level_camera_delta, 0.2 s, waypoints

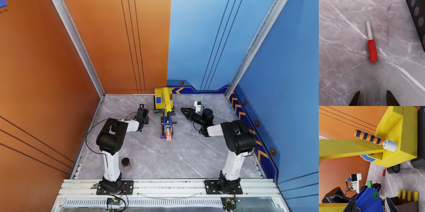R 164 727 578, -75 9 65, 29 93 22, 36. L -130 845 600, 0 69 73, 100 2 -1, 33. Camera 874, 0 76 65, 100 0 0

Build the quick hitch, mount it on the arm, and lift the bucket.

R484498465462482522501 L501482519512489498499
